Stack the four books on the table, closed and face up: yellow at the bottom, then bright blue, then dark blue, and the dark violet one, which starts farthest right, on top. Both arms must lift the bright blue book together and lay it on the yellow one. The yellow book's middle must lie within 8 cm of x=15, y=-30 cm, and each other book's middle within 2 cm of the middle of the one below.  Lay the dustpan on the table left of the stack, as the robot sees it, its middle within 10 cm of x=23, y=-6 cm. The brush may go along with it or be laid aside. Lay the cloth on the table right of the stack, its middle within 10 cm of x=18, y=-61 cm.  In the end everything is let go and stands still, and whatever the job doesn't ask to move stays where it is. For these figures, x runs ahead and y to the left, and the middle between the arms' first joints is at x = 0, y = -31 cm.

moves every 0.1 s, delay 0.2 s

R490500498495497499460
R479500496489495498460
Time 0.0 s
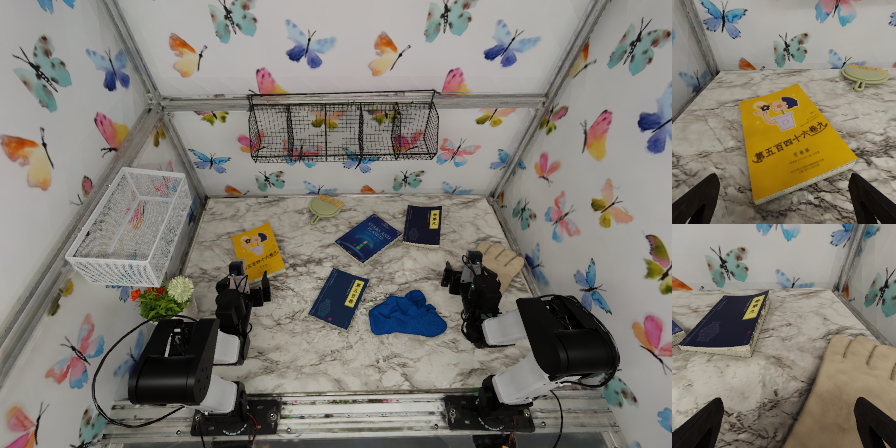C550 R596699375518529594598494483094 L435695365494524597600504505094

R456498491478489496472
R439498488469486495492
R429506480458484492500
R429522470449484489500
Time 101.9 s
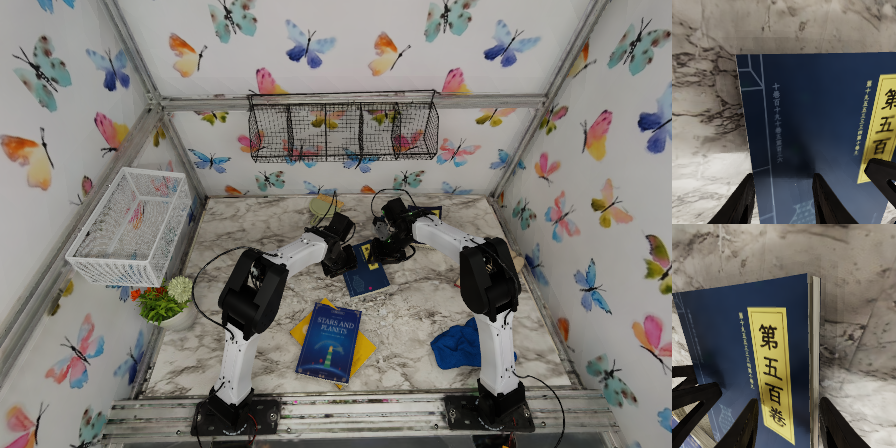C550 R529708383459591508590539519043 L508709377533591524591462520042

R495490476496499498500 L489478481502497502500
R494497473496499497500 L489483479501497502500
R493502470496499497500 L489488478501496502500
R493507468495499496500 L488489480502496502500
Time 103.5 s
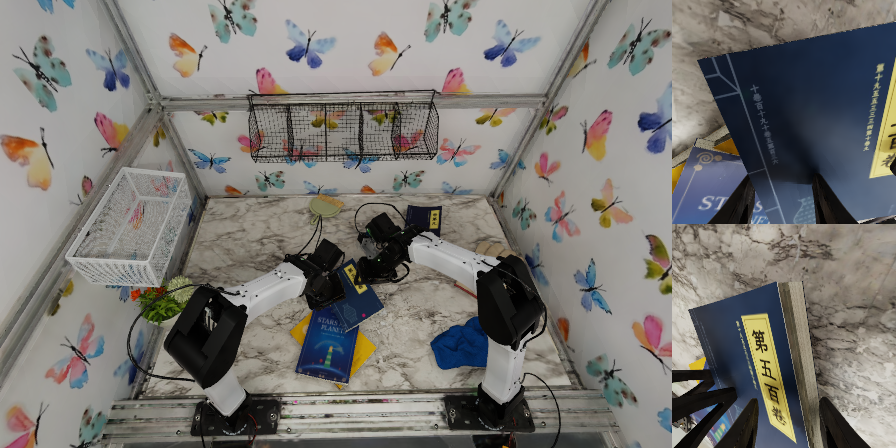C550 R516701358457590502587541528043 L497704346532593519589464527042

R497507480500501495500 L488488498510493501500
R497508480501501496500 L488488498510493501500
R498507481501502496500 L488488499510493501500
R498507481501502496500 L487488499510493501500
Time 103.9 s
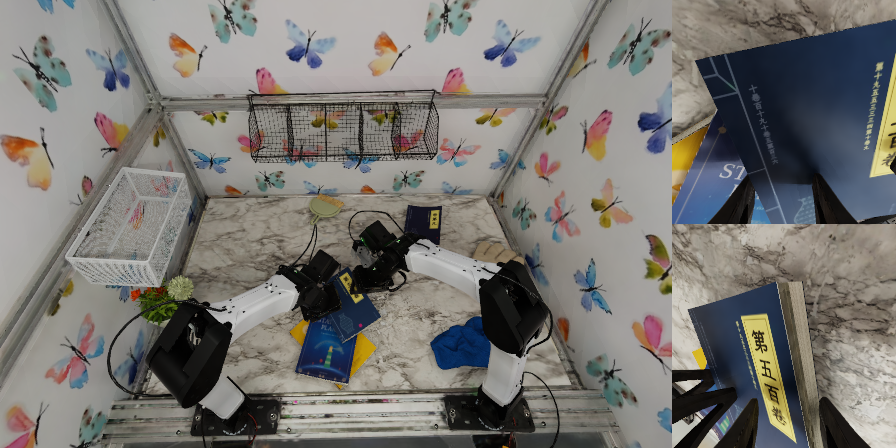C550 R513701351457590500586541530043 L494703339531593519589464528042

R498507482501502496500 L486488500510493501500
R498508482501501496500 L486488500510493502500
R498509482501501496500 L486489499510492502500
R497509482502501495500 L486489499510492502500
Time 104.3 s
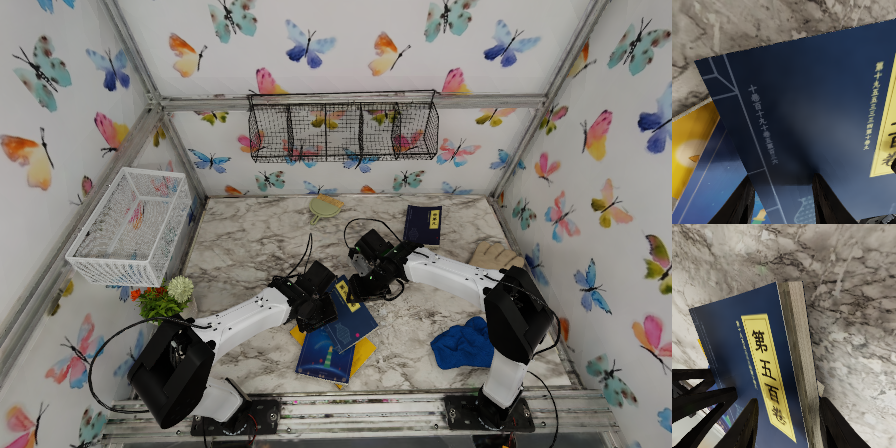C550 R510700345456590499585542531043 L492703332531593520589464529042

R497509482502502495500 L485489499510492502500
R497509483502502495500 L485489500510491502500
R497510484502502496500 L486491501510491501500
R497512485502502496500 L486493502510491501500
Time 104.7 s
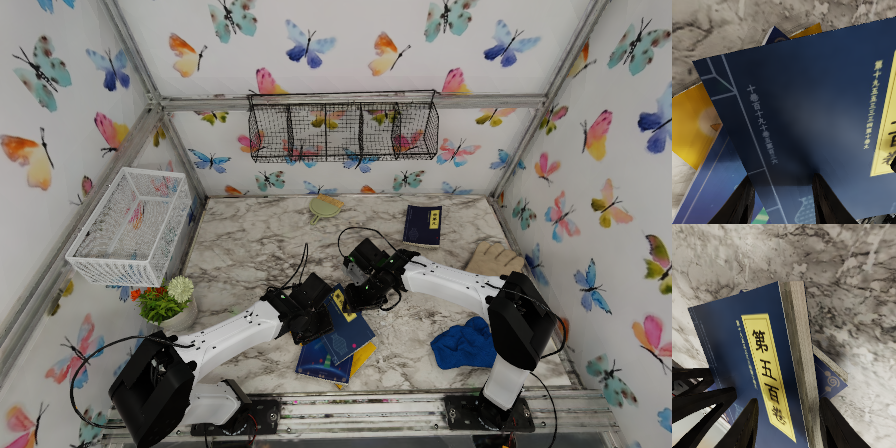C550 R507700337457590497585541533043 L489703325530593520588465530042

R498514487502503496500 L487495505510491501500
R498515489503503496500 L488495507511491502500
R499515492503503496500 L490496510511491502500
R499514495504503497500 L491496513512491501500
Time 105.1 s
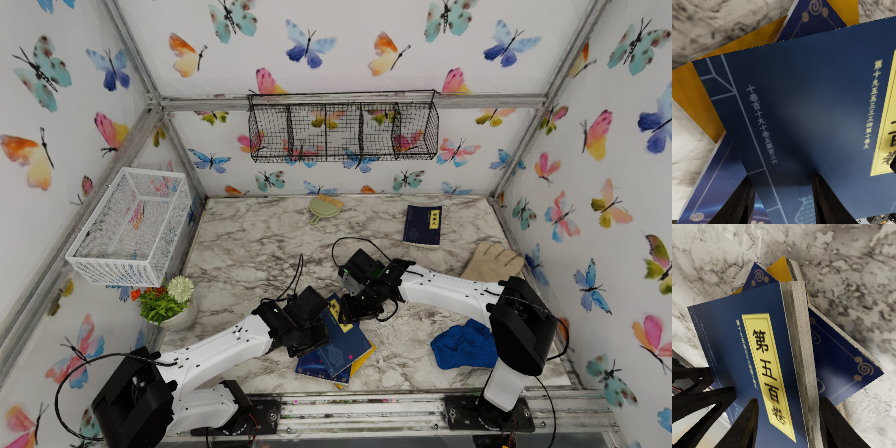C550 R505702331457590495584541535043 L487704318530593519588465532042

R499513498504504497500 L492495516512491501500
R499512500504504497500 L493494519512491501500
R502511503505504497500 L494493521513491501500
R503510504505504497500 L493492522513491501500
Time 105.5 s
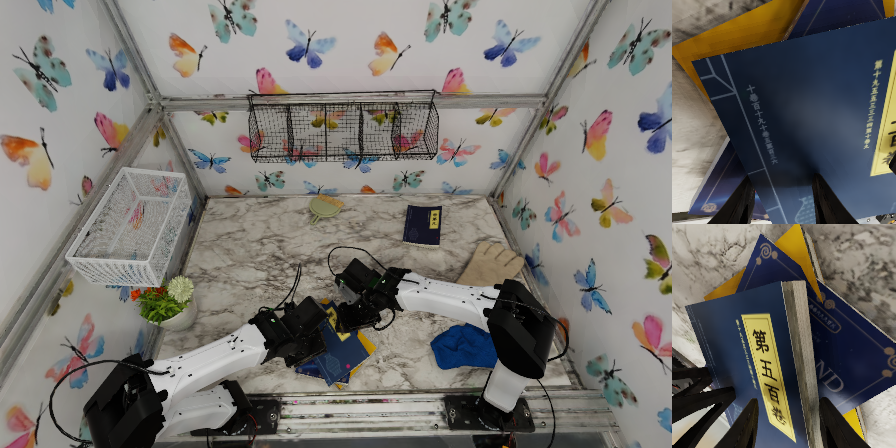C550 R503704327458591495584541535043 L485706314529594518588466533042

R503509505504503497500 L494492523513492501500
R504508507504504497500 L494491525513492500500
R504507507504504497500 L495490526513492501500
R504507508504504497500 L495490526513492501500
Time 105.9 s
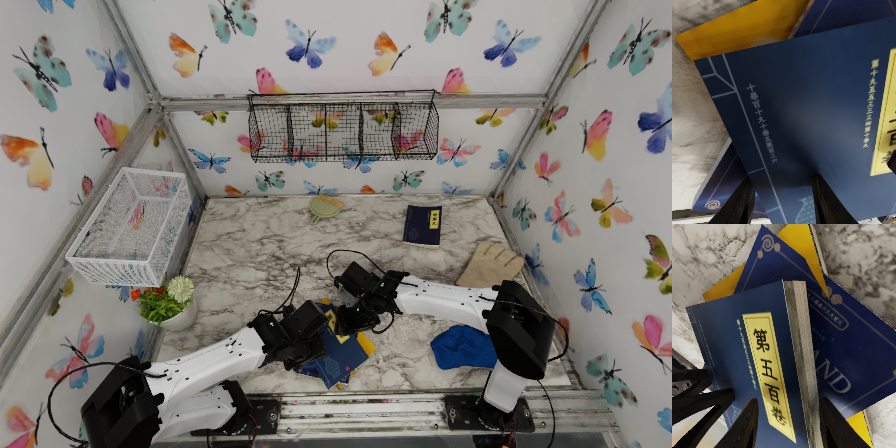C550 R503705326458591495584541535043 L485707313529594519588466534042

R505507507504503497500 L495490526513492501500
R505507507504503497500 L495490526513493501500
R505507505503503497500 L496491524512493501500
R504504503502502498500 L496492520510494501500
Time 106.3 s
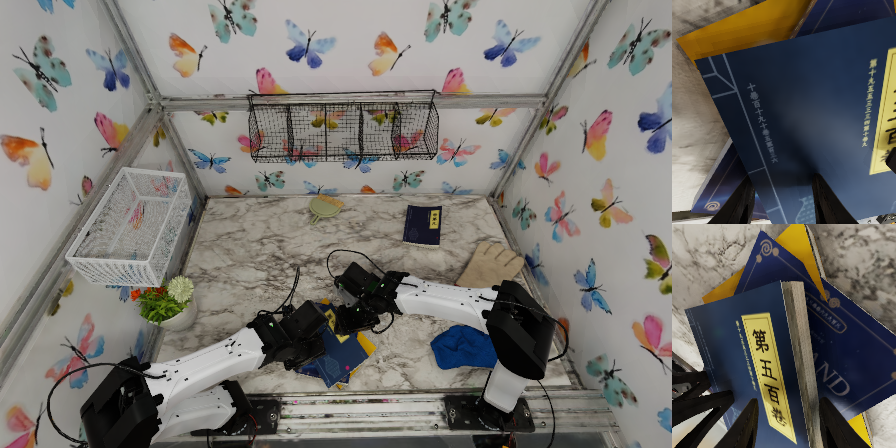C550 R503705327458591497585540535043 L485706314529593521587465534042

R502502501 L496495516507495502500
L496497511505497502500
L497498505503498502500
L498499502
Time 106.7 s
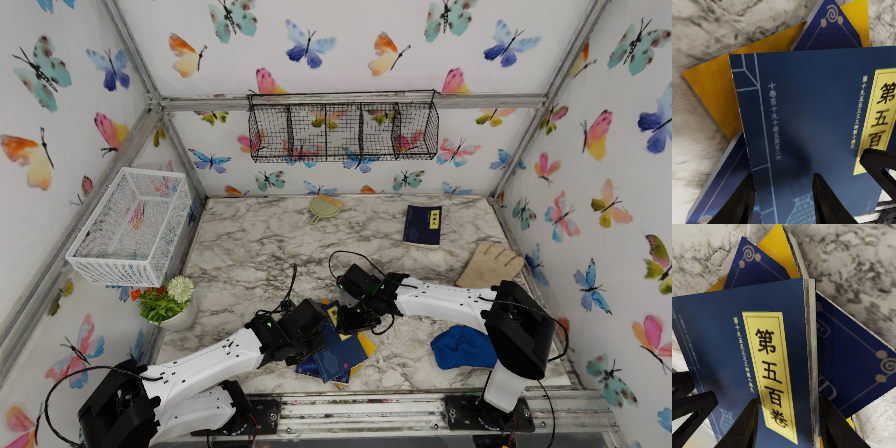C550 R504707328460592500586537534043 L485705318528591530586462534042

hold
hold
L500500498
L500500498
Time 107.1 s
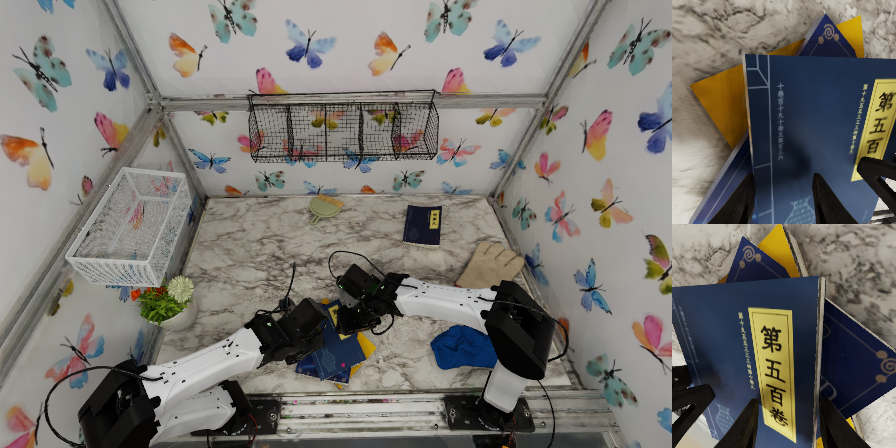C550 R504707328460592500586537534043 L484705319527591532586463534042

L500500498
L500500498
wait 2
R506499503500500500537 L493500496499500500538
R512500505500500500537 L487500494499500500538
R518500507501501497519 L482503490497501503520
R516501505500500496500 L485507489496501505500
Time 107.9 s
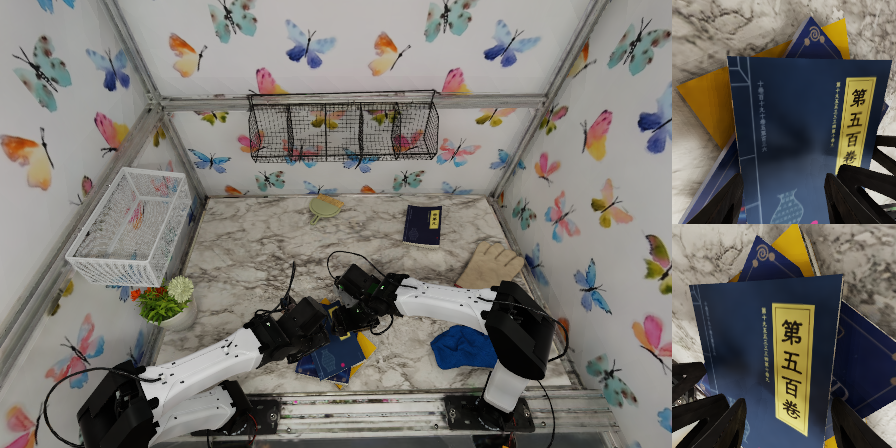C550 R503705328457590499585541534079 L485702321530589535584458534078

R518494506500501494500 L482506485493502508500
R521487506500501493500 L480500484493502509500
R527472511501502493500 L476487484493502509500
R533461516502503492500 L472480484493502510500
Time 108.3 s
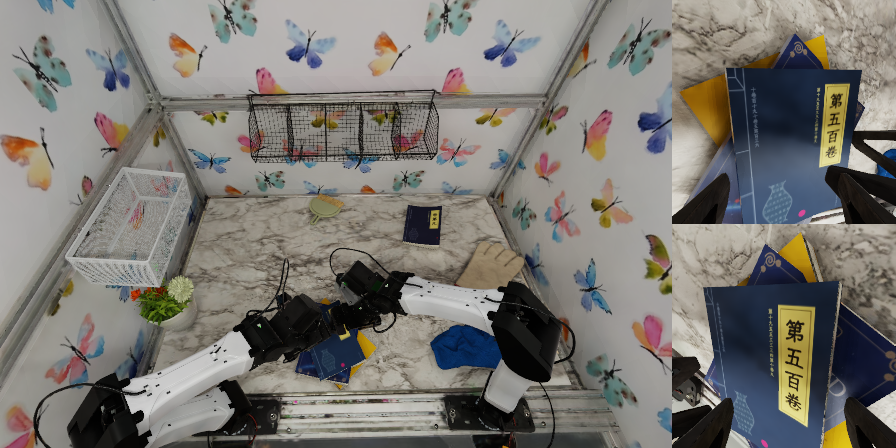C550 R503702328454589498583544535079 L485697321534586537582453533079

R547473530503506489500 L470490496493504513500
R561491541503509486500 L469506505493507517500
R577512553503513481500 L469527522494511523500
R584521559503514480500 L473536535495516524500
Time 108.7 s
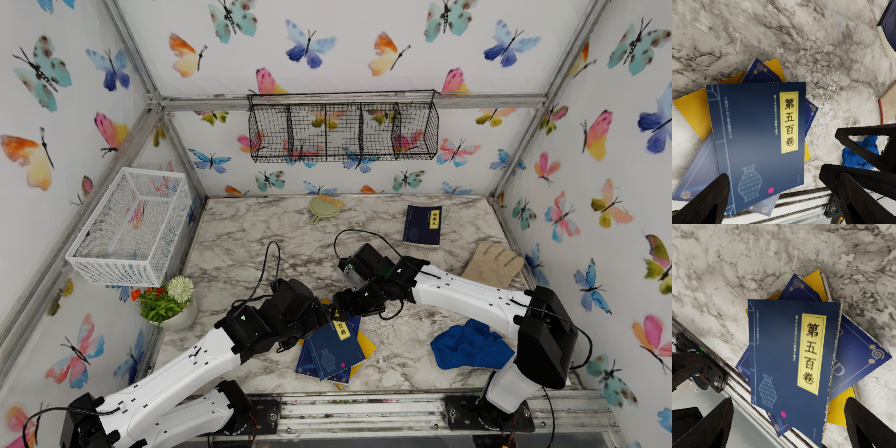C550 R506688335449586502581547535079 L484681328539581544579446529079

R585521563504514480500 L479538547497519524500
R585521565505514480500 L484534554500522521500
R584522565505513479500 L489527556503523519500
R585524562503513479500 L490525557504523517500
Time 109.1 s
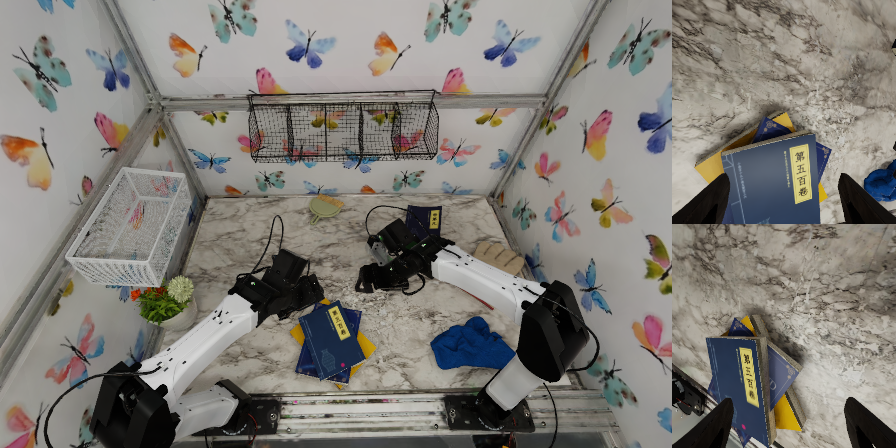C550 R525689355455588514588541525080 L480687348529585544589459520079

R585524561503513479500 L490528556503523517500
R586523560502514480500 L489531556502522518500
R585522559502514480500 L490532555501522518500
R585522559501514481500 L491533555500521518500
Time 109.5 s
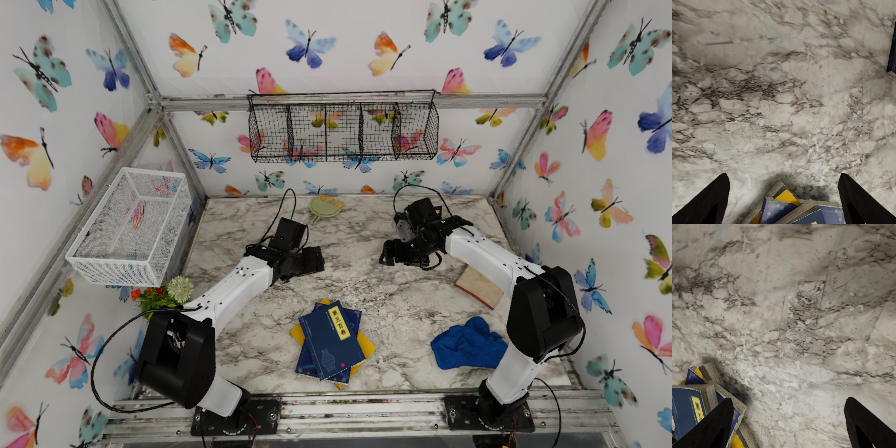C550 R544691377464590526593533515080 L480687374528581552595468498079

R585522558501515481500 L491535554499521517500
R586523557500515481500 L490537553499520517500
R587523555500516482500 L490540551498520517500
R587524554499516482500 L490542550497520517500
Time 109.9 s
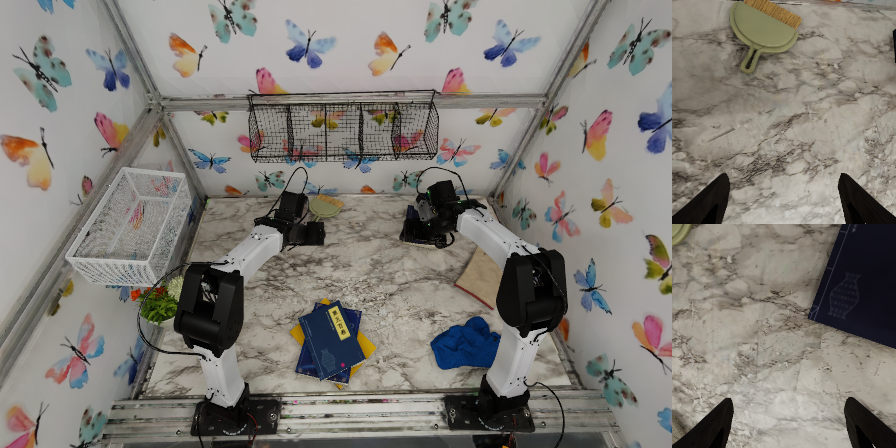C550 R563693399474589538596526505080 L480687401529576559596481478079

R587525551498516483500 L492546547496519516500
R587527549497517483500 L492551543494518516500
R578537538494515485500 L494563528489515514500
R569547528491514486500 L495572516486512513500
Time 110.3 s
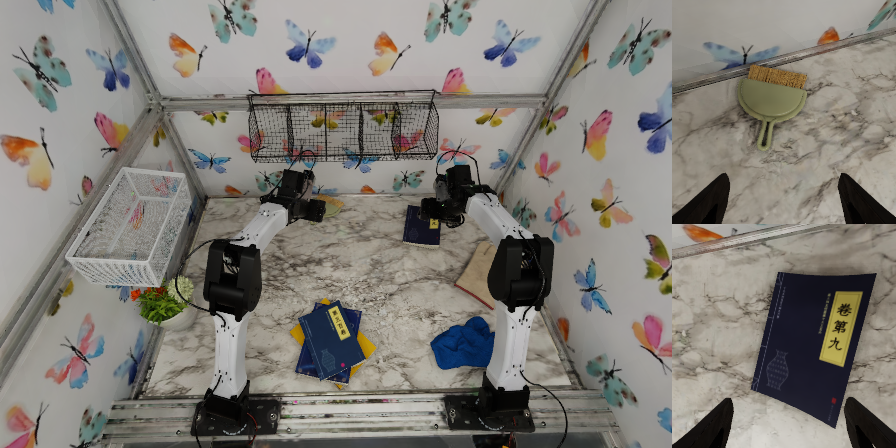C550 R581693423485585550598520495080 L480686427530569566592496462079

R554553512488511488500 L496576499483508511500
R544555502487509489500 L495571492483506508500
R536548492487508490500 L494565484482504507500
R533540489488507490500 L494558482483503506500
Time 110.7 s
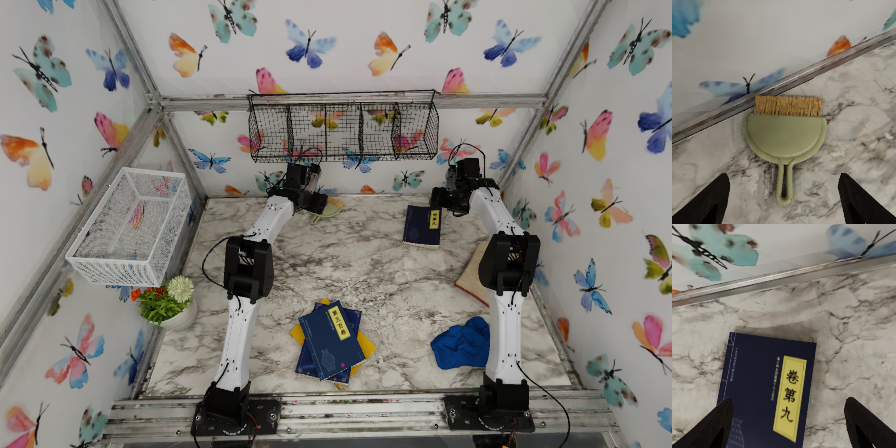C550 R592701436491584553598517489080 L481694439531569566589504455079

R532532488489507490500 L493555479483502505500
R532529489490507490500 L493555478482501505500
R532528488490507491500 L492554478482501505500
R532529486489507491500 L492554478483501505500
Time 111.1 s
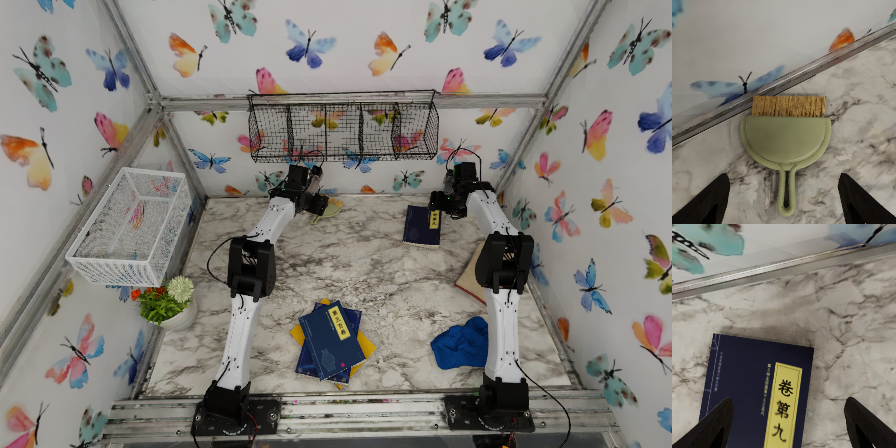C550 R592704437492585552598517488080 L482696440531569566588504453079

R532528486489507491500 L492554476482501505500
R532528486489507491500 L492553476482501505500
R531528485489507491500 L492553476482501505500
R531529484489507491500 L492553476482501505500
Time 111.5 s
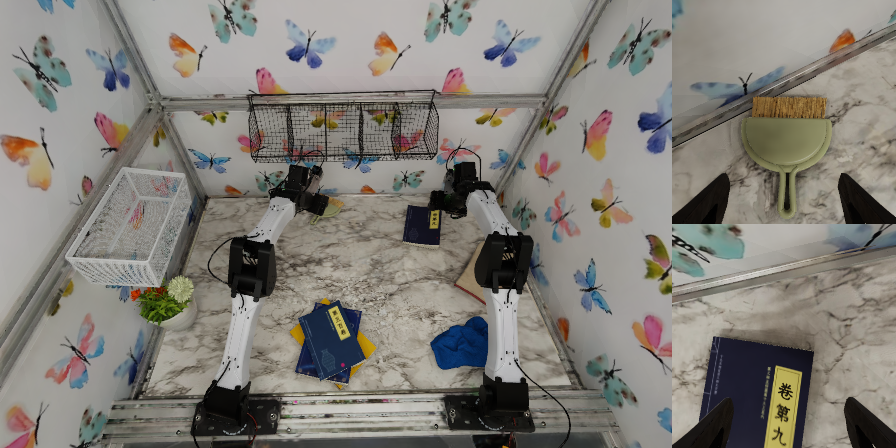C550 R592704437492585553598517488080 L482696440531569566588504453079

R526527484489506492500 L492551477483501505500
R523520486491505493500 L493542479485501504500
R516511490494504494500 L494527483489500503500
R508502495498502496500 L496511489494500501500
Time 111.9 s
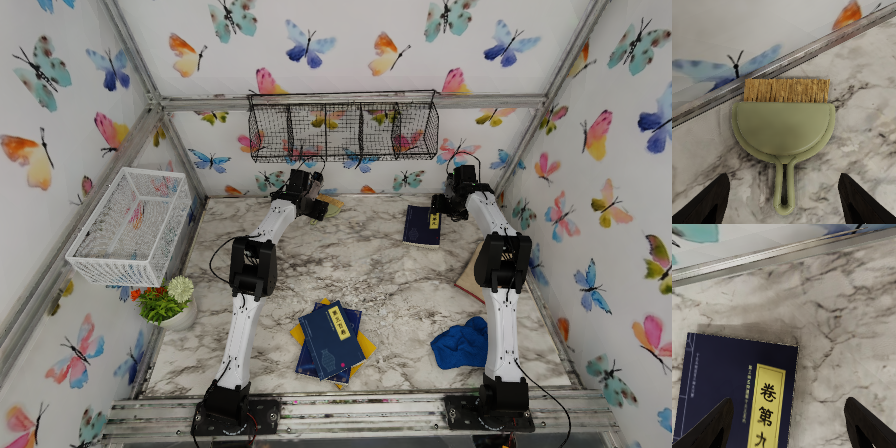C550 R597711435498589546598511484080 L481706437529576558588503452079

R502497499 L498500495
R500497500 L499495499
R499497500 L500492501
R498496501 L501491502
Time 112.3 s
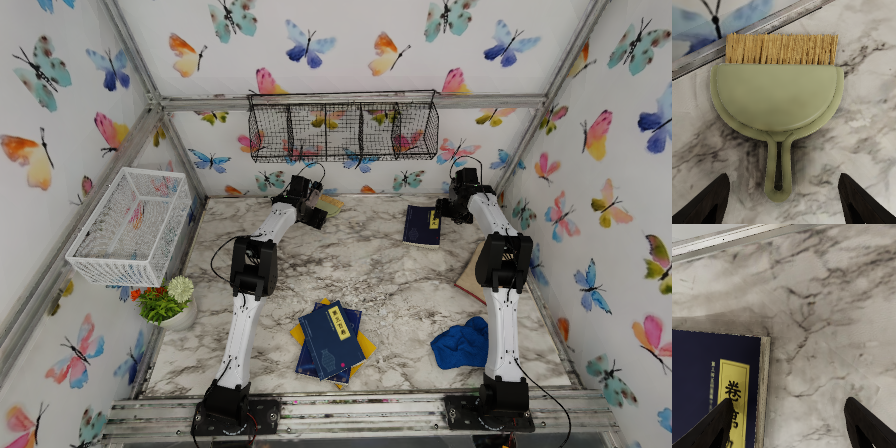C550 R600712433502590544598507481080 L480711434528580553588501452079

R499493503 L501491502
R499492503 L501491502
R499492503 L501491502
R499493502 L501492502
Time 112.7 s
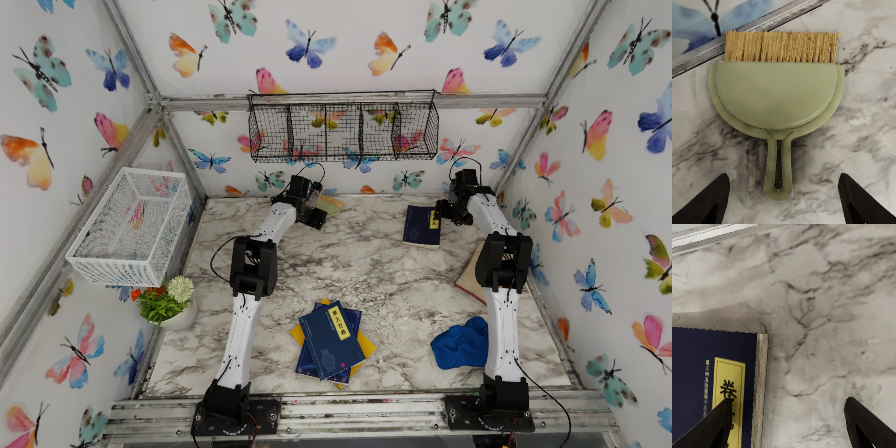C550 R600713433502590543598506481080 L480711433528580553588500452079

R499492501 L501492502
R499492501 L501492502
R499493501 L501492502
R500496501 L501492502
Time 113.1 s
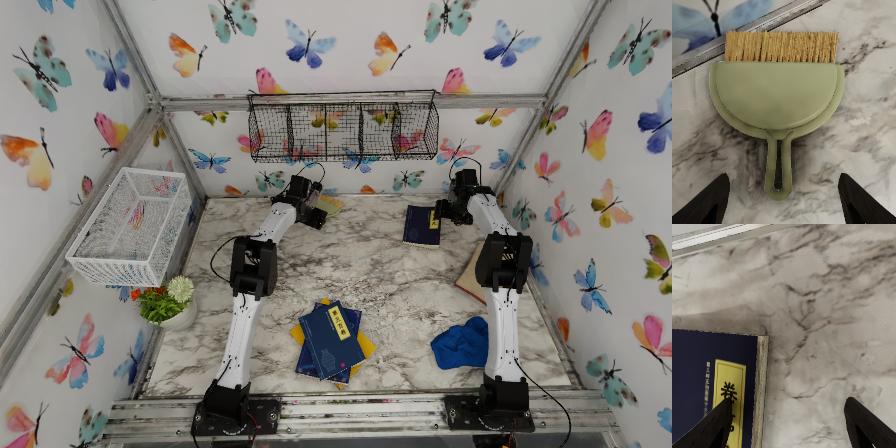C550 R600713433502590544598506481080 L480711433528580553588500452079

L501493502
L501493502
L501494502
L501496501
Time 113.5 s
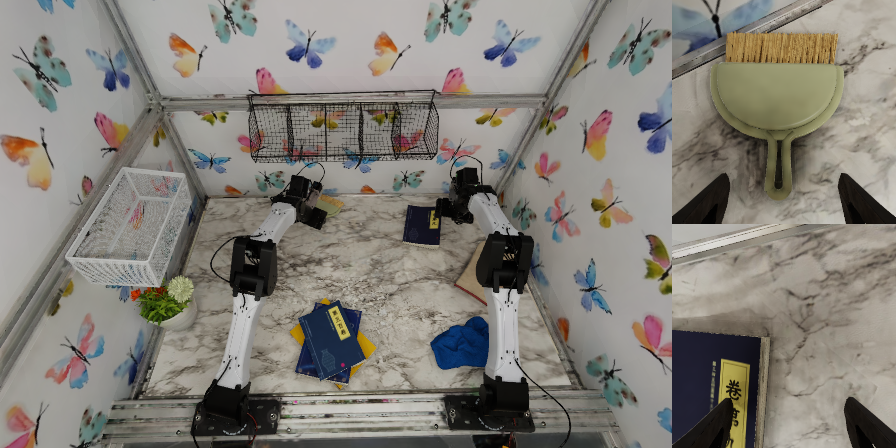C550 R600711433503589545598507481080 L480710434529580553588501452079

L501498501
hold
hold
hold
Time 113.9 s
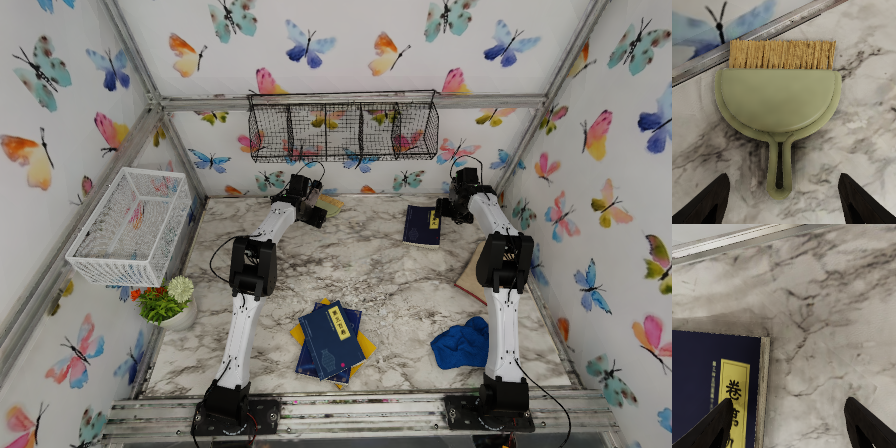C550 R600711433503589545598507481080 L480709434529579554588501452079

R499503501500500500460 L500503501500500500465
R499505502500500500460 L500506501500500500465
R500508503500500500460 L499509502500500500482
R500510504500500500460 L499513502
R499515504500500500470 L499517501
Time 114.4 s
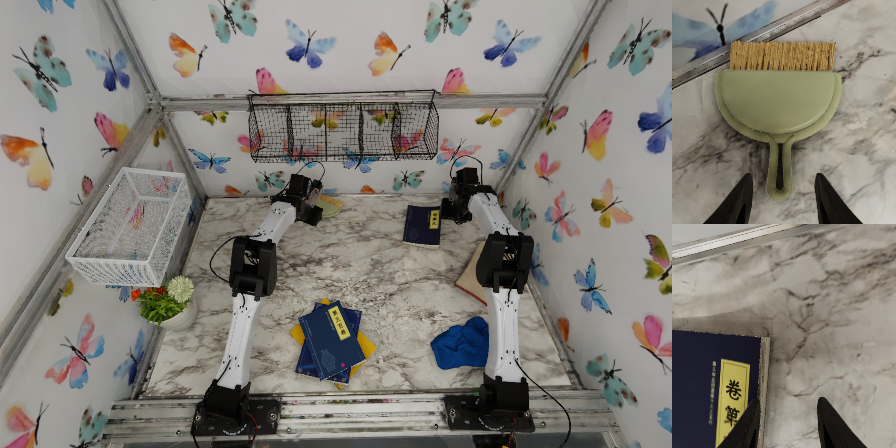C550 R600711433503589545598507481030 L480709434529578555588501452045

R498519504499500500494 L498521499
R497522504 L498524498
R497527502 L498527497496500501500
R495528502 L498525497496500501500
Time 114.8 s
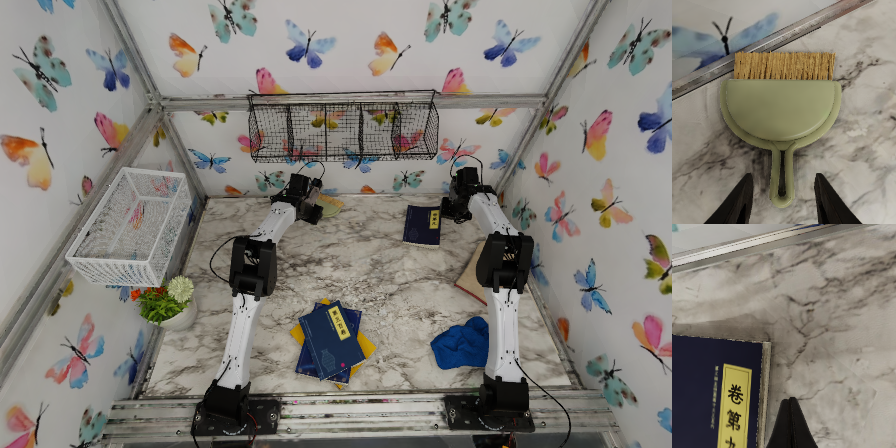C550 R600711434503588547598507481000 L480709436529577557588502452045

R493529501 L498526496496500501500
R490528501497500500500 L498527496496500501500
R488527501497500500500 L497528496496500501500
R485528501496498500500 L497527495495500501500
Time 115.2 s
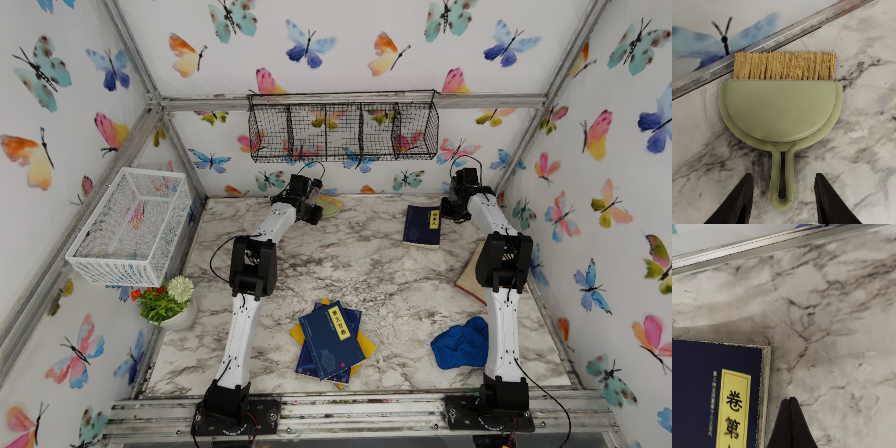C550 R600711435503588548598507482000 L480709436529577557588502452045

R483529501496497500500 L497526495495500501500
R483527503497495499500 L497525495495500501500
R483523504498494498500 L497525495495500501500
R482519507500492497500 L497525495495500501500
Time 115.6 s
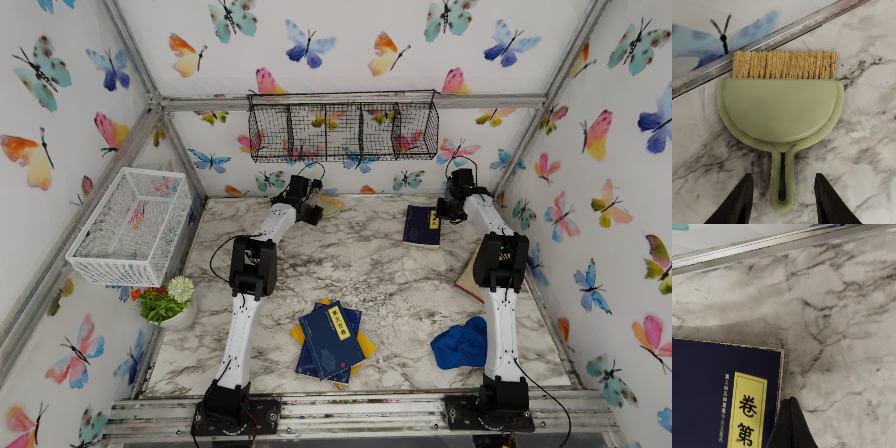C550 R597714436502588547598507484000 L480709436530576557588502452045

R480518508501491496500 L497524495495500501500
R478519509501490495500 L497523496496500501500
R477521509501489495500 L498521497496500501500
R475521509501487494500 L498515497
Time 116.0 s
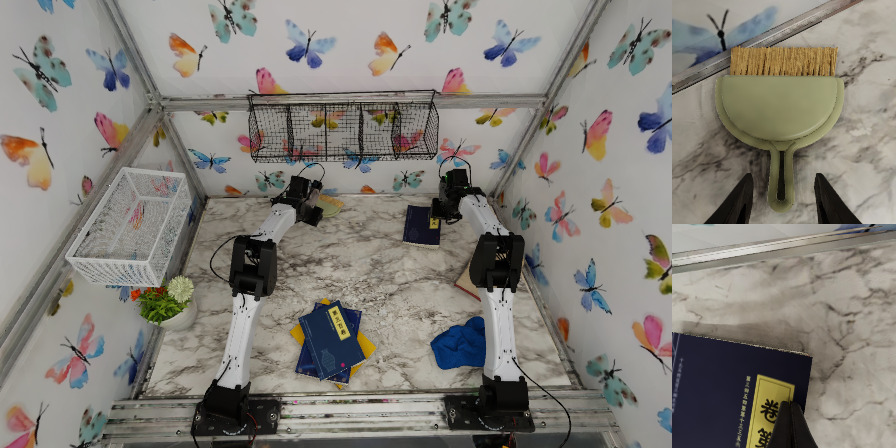C550 R592713438500587550600505492000 L480712435530577556588501452045

R475521509502487494500 L500507499
R472519509503486493500
R470518509503485493500 L500496500
R469520507503484492500 L500496500
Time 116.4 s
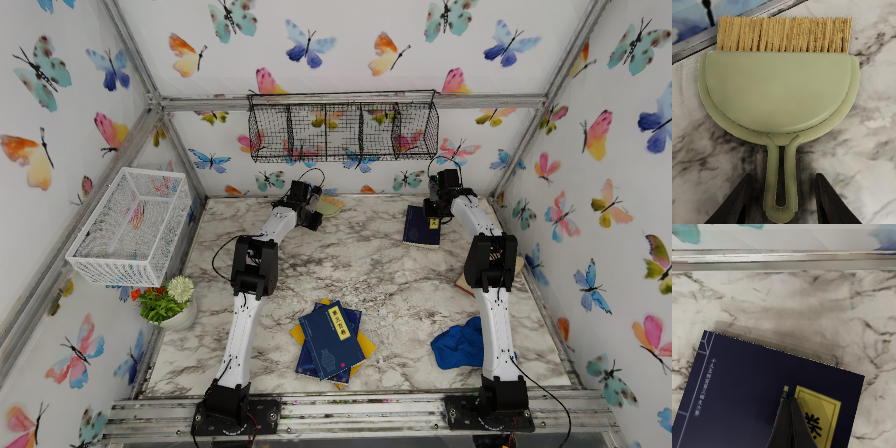C550 R585713441498584554600500504000 L479716434529579554588500452045

R469522505502483491500 L500496500
R468524503502483491500 L500496500
R467525501502482491500 L500496500
R465526499501482493500 L501496500
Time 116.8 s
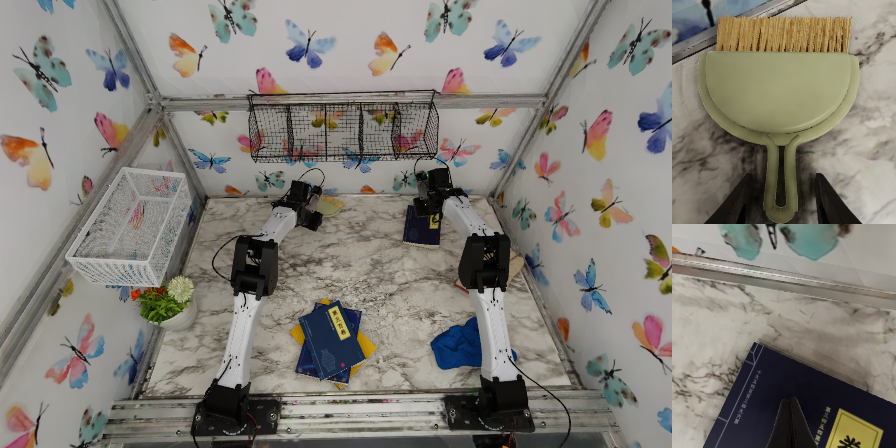C550 R576711444495581559598492519000 L479716434529579554588501452045

R464523499501481495500 L500496500
R462518499501481496500 L500496500
R461519497501480497500 L500496501
R459521495501480497500 L500496501
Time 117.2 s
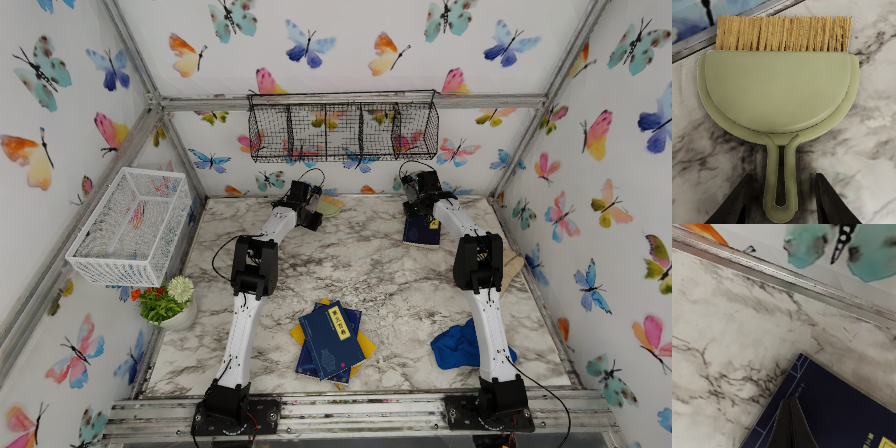C550 R566712444489579560592486535000 L479717434529579553588500452045

R458522494501479498500 L501496501
R459524491500479498500 L501496501
R459524488500479498500 L501496501
R460525486499480497500 L501496501
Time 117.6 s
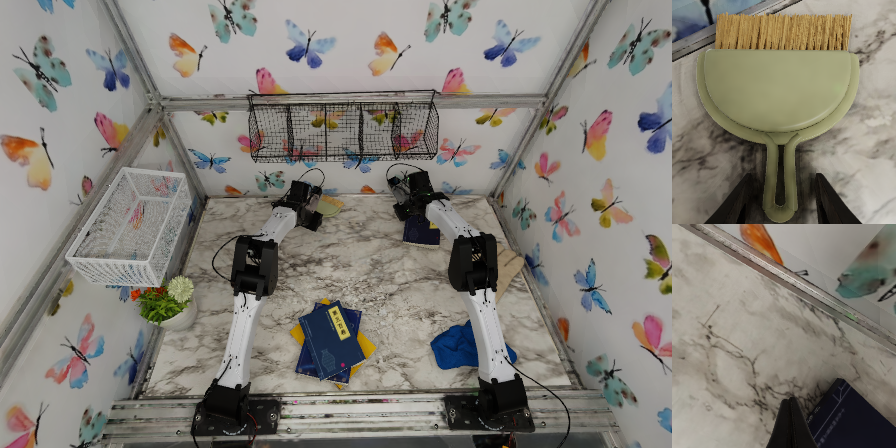C550 R555711443480577560584482551000 L479717434529580553588500452045

R460523484499480496500 L500496501
R460518483499480496500 L500496501
R461518481498480496500 L500496501
R463519478497481496500 L501496501
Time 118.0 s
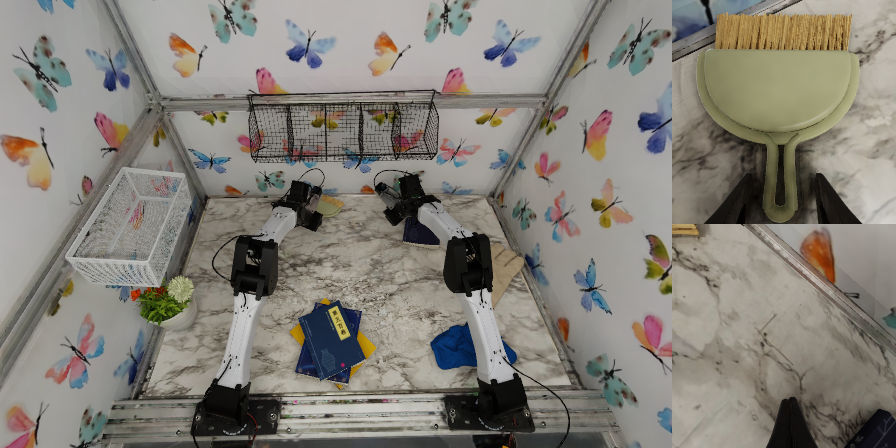C550 R544713440471577557572478566000 L479717434529580553588500452045

R465519476496481496500 L501496501
R468519475495483496500 L501497501
R471519475495484496500 L500498501
R478518478495487497500 L500498501
